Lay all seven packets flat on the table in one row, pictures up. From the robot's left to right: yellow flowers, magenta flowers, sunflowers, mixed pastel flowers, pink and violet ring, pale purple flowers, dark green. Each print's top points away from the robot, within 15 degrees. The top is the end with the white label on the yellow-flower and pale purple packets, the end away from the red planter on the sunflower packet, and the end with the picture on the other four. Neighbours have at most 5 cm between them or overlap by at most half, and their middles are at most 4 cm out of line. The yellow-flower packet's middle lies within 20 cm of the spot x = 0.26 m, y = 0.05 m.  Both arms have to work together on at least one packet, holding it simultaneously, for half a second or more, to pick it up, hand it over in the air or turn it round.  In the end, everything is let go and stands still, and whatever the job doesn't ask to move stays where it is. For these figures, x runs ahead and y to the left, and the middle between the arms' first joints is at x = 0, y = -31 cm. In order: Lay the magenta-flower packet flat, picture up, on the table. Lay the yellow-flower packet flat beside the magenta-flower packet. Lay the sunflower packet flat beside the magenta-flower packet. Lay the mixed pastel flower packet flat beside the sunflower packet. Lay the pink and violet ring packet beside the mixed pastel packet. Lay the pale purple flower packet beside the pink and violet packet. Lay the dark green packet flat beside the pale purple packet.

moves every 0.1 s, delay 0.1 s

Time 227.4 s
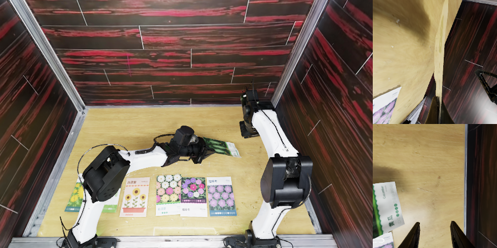C551 R571675378533590527594466497041 L526692367586546521535415540003

R494480494506495494500 L490484488499507497497
R495482495506496494500 L491485488499506497497
R496482495505496494500 L491486489499506497497
R496482495505496495500 L491487490499505497497
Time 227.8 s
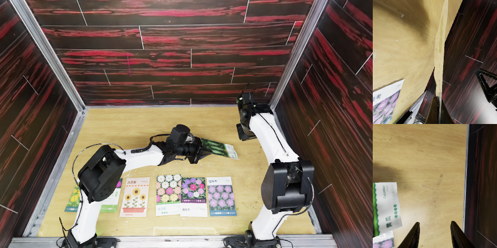C551 R568675375534590528593464500041 L524690365588545516536416541003

R495482495505496495500 L490487491499505497497
R497483496505497495500 L493487491500504498497
R499483497505497495500 L495486493500504498497
R501483499505498496500 L497487493501503498497
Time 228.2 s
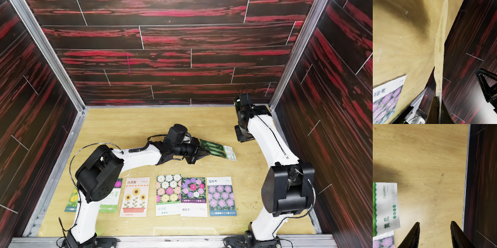C551 R566674374535589529593463502041 L522690365588545514536417542003

R502483499505498496500 L498487494501503498497
R502483500506498496500 L498487495502502498497
R502483500506498496500 L498487496502502498497
R502483500506499496500 L498486496502502498497
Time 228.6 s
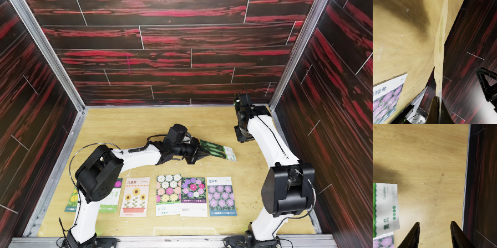C551 R566674374535589529593463502041 L522690364588545513537417542003

R502483501506499496500 L498486496502502498497
R502483501505499496500 L498486496501502497497
R501483501505498497500 L498486496501502497497
R501483501505499497500 L498486496502501497497
R501483501505499497500 L498486497502501497497
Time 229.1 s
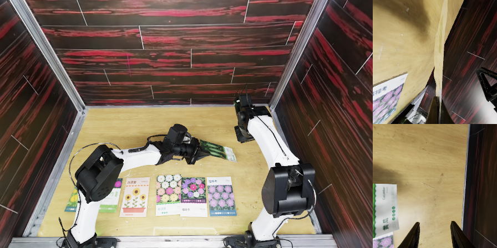C551 R567674374535589529593463502041 L522691364588545512537417542003

R501483501505499497500 L498486497502501497497
R501483501505498497500 L498485497502501497497
R501483501505498497500 L498485497502501497497
R501484501505499497500 L498485497502501497497
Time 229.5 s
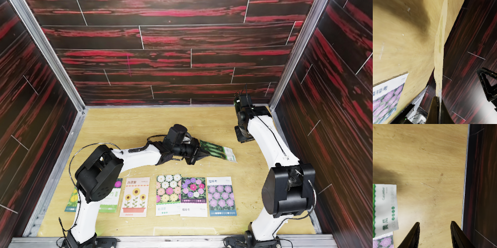C551 R567674374535589530593462502041 L522691364588545512537417542003

R501485501505499497500 L498485497502501497497
R500486501504499497500 L498485497502501497497
R500486501504499497500 L499486498502501497497
R500487501504499498500 L500490499
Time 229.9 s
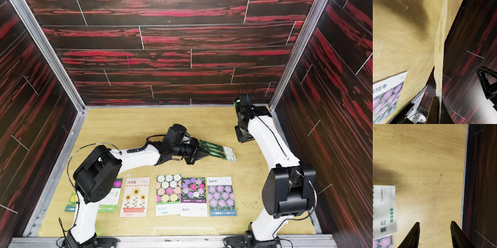C551 R567673374536588530592462502041 L521688363589544512536416541003

R501487501504499498500 L500496500
R501487501504499498500
R501487501504499498500 L500502500
R501487501504499498500 L500502500
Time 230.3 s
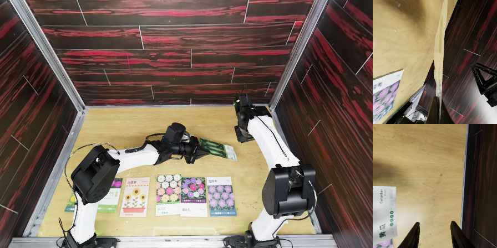C551 R567673374536588530592462502041 L521687363590543512535415540003

R490488494506494496505 L500502500
R479490488508490495505 L500502500
R468496481509485494510 L500502500
R465500480509484493508
R470502484509486494500
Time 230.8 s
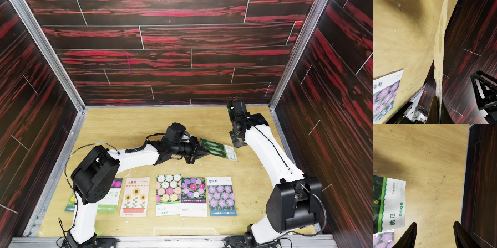C551 R557671367535584542589457513053 L521687363590543512535415540003

R470501486510486494507
R469500486510486494507
R470500487510487494500
R469500486510487494508
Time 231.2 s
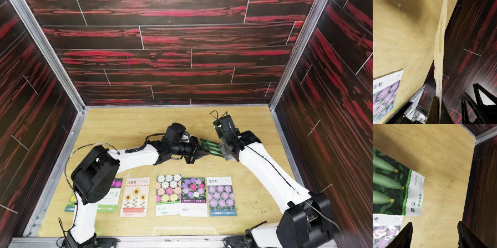C551 R545672360530579554583451525060 L521687363590543512535415540003

R470501485510487493507
R471501485509488494500
R470501485510487494508 L495500498499503502497
R470501484511487494508 L488498496497506504497
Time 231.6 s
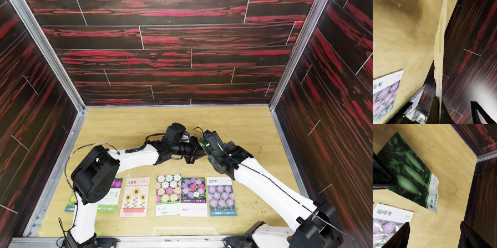C551 R534673354524573564575444535070 L521687363590543512535415540003

R471501485510488495500 L485497494497507505497
R470500484510488495507 L478492490496510505497
R469500484511489495507 L475484485495513504497
R471501484510489495500 L475480483495514503497
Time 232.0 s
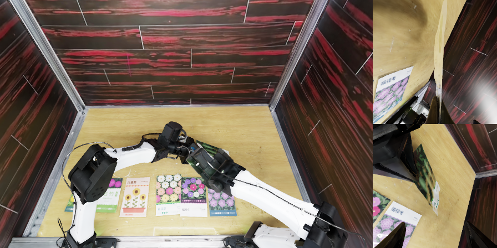C551 R522674346516566573564437544080 L514688361588548503542420542003

R471501484510490496500 L473482481494515501497
R470500484511490496500 L472487477492516500497
R471501484510490497500 L472491475491516500497
R473503485509490496500 L469492472489516497497
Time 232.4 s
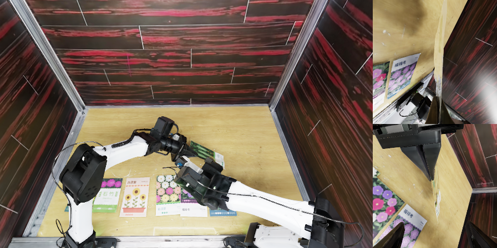C551 R512675340507561579554431548080 L507686358587548492547422542003

R475504487509491496500 L466491470487516494497
R481503492507494497500 L473490473490513494497
R486503495506496497500 L475488473489511493497
R489502497506497497500 L477487472488511493497
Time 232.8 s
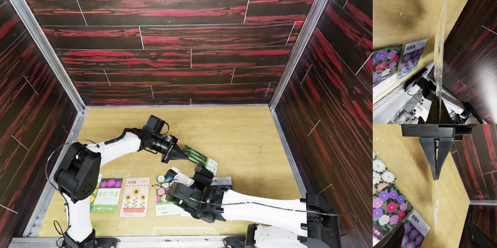C551 R504675335499555583547427549080 L496684354588543477548424543003

R493503498505498497500 L480486475489509493497
R496504499503499497500 L483486480490507494497
R500504502502501498500 L490487484493505495497
R500504503 L495490486494504497497
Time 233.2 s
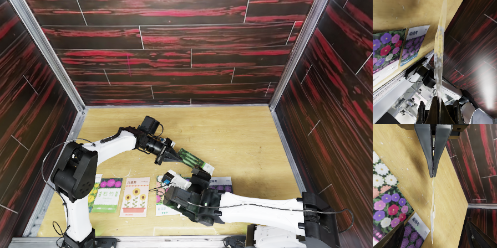C551 R502675334497553585545425549080 L491682350588536469547424546003

R500505505 L497491489496503498497
R500505506 L498493491496502499497
R500509512 L498493492496502499497
R500513517 L498493492496501499497
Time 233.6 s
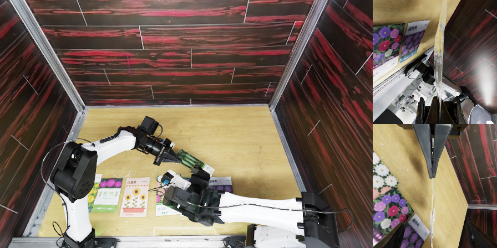C551 R501675334496553585544425549080 L491681349588535468547424546003

R500515520 L498493493496501499497
R497514518 L498493493497501499498
R494512515 L499494494496501499498
R494511513 L499495494496501499497
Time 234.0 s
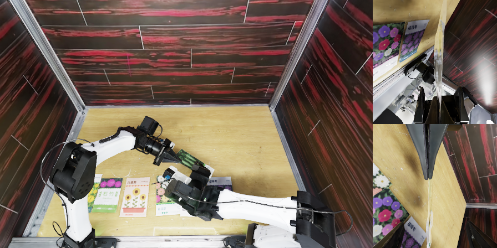C551 R503678340500552586544423546080 L491681349588535468546424546003

R494511511 L499495494496501499497
R495510508 L499495494496501499497
R495510507 L499495494496501499498
R496511508 L499495494496501500497
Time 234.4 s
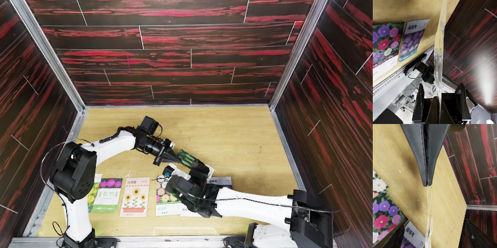C551 R502679343499551586544423546080 L491681349588534468546424546003

R497512509 L498496494497501500497
R498511507 L499497495
R497509504499499500460 L499497496
R497507502499499500460 L499497496
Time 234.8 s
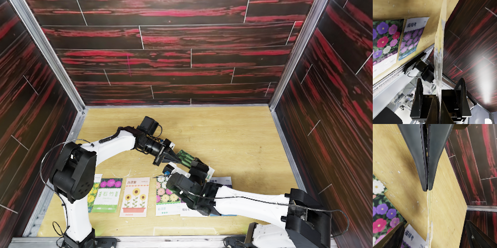C551 R502681345499551586544423546062 L491680348588534467546424547003

R498507502499499500460 L499498497
R498508502499499500460 L499498497
R498508501499499500469 L499498497
R500505503500501500492 L499500496
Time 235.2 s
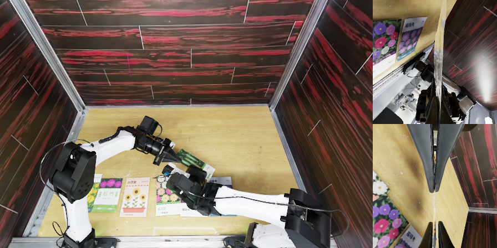C551 R501682344497552585543424549004 L491679349589533467545423545003

R502504503 L499501495497501502498
R502504503 L499501495497501502498
R502504503 L499501495497501502497
R502504503 L499501495497500502498
R502504503 L499501495497501502497
R502504503 L499501495497501502497
R503503503 L500500495497501501498
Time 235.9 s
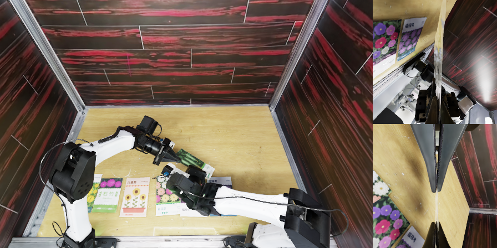C551 R500682344496552585544424549003 L491680349589533468545423546003

R504503502 L500500496497501501497
R504502502 L500499496
R504502502 L501499496
R505502502 L501499495
R505502502 L501499496
R505502502 L501499496
R505502502 L501499496
R505502502 L501499496
R505502502 L501499496
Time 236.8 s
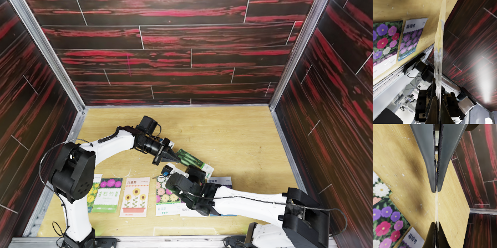C551 R500682345496552585544424548003 L490680349589533468545424546003

R504502501 L501499496497501501540
R504501501 L501499496497501501540
R502501500 L501499497498501500526
R497499497 L503498500
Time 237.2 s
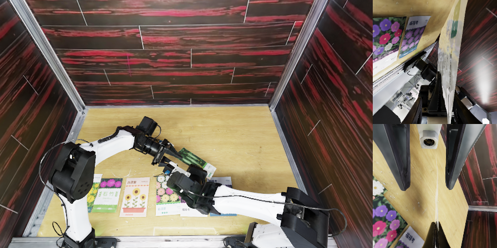C551 R502683346500552586544423547003 L490680347588533466547426549041

R495499496 L503498501
R495500496 L503498502
R495500496 L491494507
R495500496 L479490511
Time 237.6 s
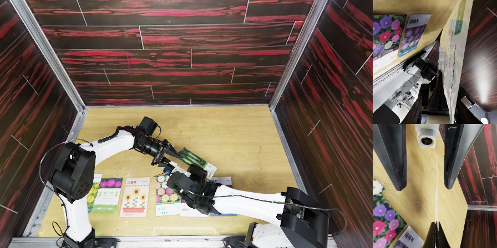C551 R503683346500551586544423546003 L489680347588533466547427550041

R495499496 L469486516503500499500
R494499496 L461489518
R495499496 L471499510
R505502495498502499499 L476507503502502503500
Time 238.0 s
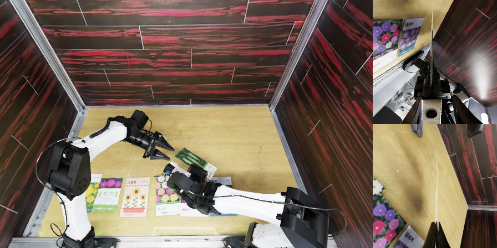C551 R503683346500551586544423546003 L479672354589533470544423546041

R516505493498507497499 L478511500506502506500
R529509491497513495499 L471511506513500509510
R538511489496517493499 L463511512519499512510
R531509490497515494499 L468508511518499510505
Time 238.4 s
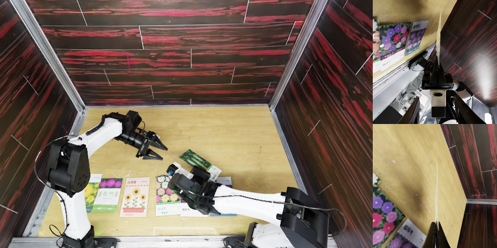C551 R510686344511553584544422544003 L472674354588539472548422541051

R535509491497517494499 L467506509519499512506
R537507491497518494499 L466509507519500513506
R530502493498515496499 L470511506515500512500
R532501492498516495499 L466512509516499514507
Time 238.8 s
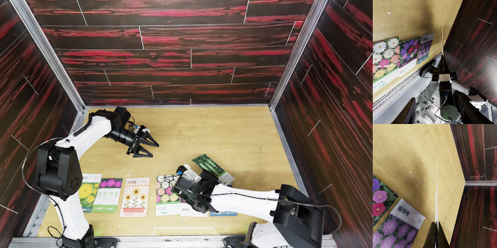C551 R520690342528555579544420540003 L464673357585548481552420530056

R535500491498518495499 L463513510518499516507
R529499493499515496499 L469512508515499514500
R533498491498516494499 L465510511517499515506
R536497490498518493499 L462511513519499517506
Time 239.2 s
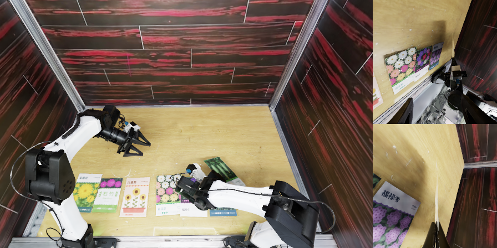C551 R531692341544555571546418535003 L455674359580559490560422520064

R529496492499515494499 L468512511516499515500
R532496491498516493499 L465511513517498516506
R535496490498517493499 L462510515518498518506
R530496492498514493499 L467510514515499515500
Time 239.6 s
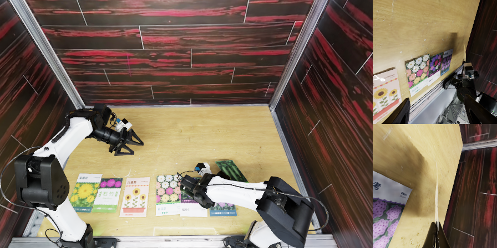C551 R543694338561553559546416528003 L445675361571570501570429510074

R532500491497514492499 L463509516516498517507
R534504489497515491499 L461510517516498518507
R530505490497513492499 L465510515514498517500
R532510488496513491499 L460508517516498519506
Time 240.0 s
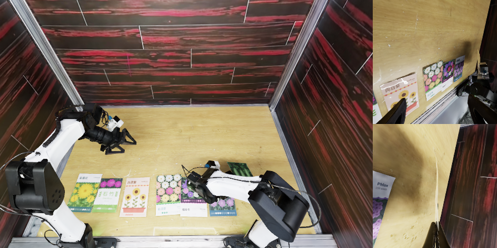C551 R553696337573550546545414522003 L435676364562578512578437503080

R530512489496512492499 L456508518517497522506
R524518491497510493499 L449508520518496525510
R515521494498506495499 L445508522519496527507
R504517497 L447507523518496527505
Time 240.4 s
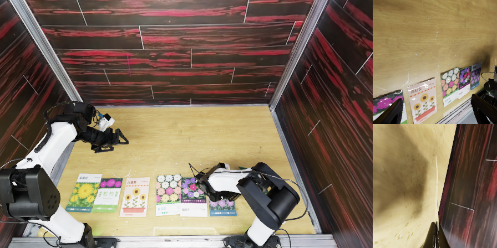C551 R562703334582546535542411520003 L424677366547585525588452498092

R500512499 L451507522515496525500
R498507500 L457505521513496522500
R499504500 L468503518510497517500
L472502515509497515500
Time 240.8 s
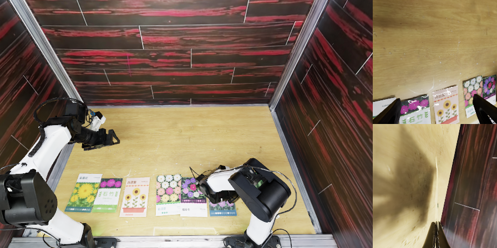C551 R562707334581546535542411519003 L413679370531589534595468496093

R500499498 L474501514508497514500
R500498497 L474501513508496513500
R501498497 L475500513508496512500
R501498497498499498499 L477500513507497511500
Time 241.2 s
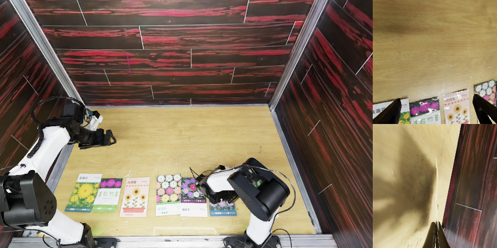C551 R562707334581547536543412518003 L409679371524589537597475496093

R500499497498499498499 L478500513507497511500
R501498497498499497499 L479500512507497511500
R501498497498499497499 L479500512507497510500
R501498497498499497499 L482499511506497509500
